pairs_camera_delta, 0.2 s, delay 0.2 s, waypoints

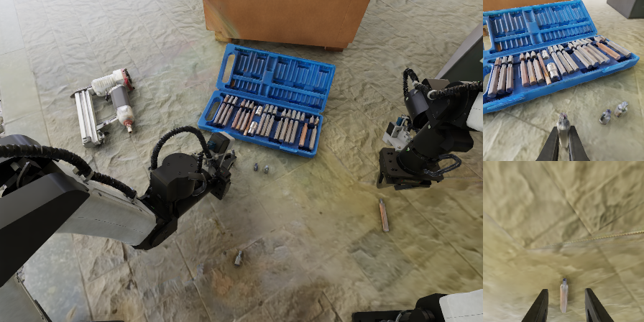R 330 52 551, 0 55 83, 99 9 -6, 35. L -26 -5 586, 57 -47 67, 78 56 -28, 10. Camera 549, 0 -50 -87

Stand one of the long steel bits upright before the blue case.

R: position x=-4 y=+21 z=-13 rotation rx=-5.4 ry=-0.6 rz=+1.5 grip=+1 | L: position x=+7 y=-17 z=-15 rotation rx=+3.1 ry=+4.6 rz=-1.5 grip=-10
